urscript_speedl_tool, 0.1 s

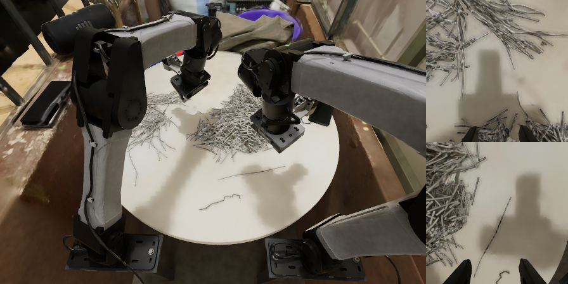R 147 436 312, 21 97 15, 58 0 -82, 47. L -87 470 521, -22 95 23, 68 -2 73, 40. Camera 578, -1 81 58, 100 2 0

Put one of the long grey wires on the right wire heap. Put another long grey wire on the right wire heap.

speedl(in_tool([-0.089, -0.013, 0.077, -0.14, -0.11, 0.52]), a=5) # right
rq_move(144) # right
speedl(in_tool([-0.056, 0.094, 0.102, 0.08, -0.08, -0.33]), a=5) # left
rq_move(160) # left
